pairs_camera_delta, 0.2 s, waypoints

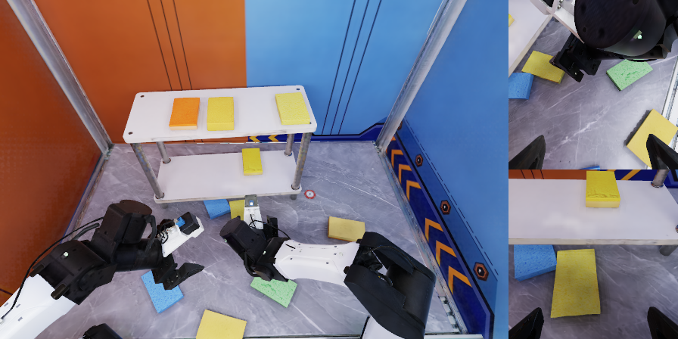R -6 150 794, -5 -31 95, 100 -7 3, 91. L -143 188 615, 63 20 75, 46 69 -56, 88. Camera 810, 0 -65 -76

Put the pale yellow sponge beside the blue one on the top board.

R: position x=-15 y=+6 z=+8 rotation rx=+8.6 ry=-2.9 rz=-0.2 grip=+1 | L: position x=+0 y=+126 z=+24 rotation rx=+0.2 ry=+24.1 rz=+23.1 grip=-1
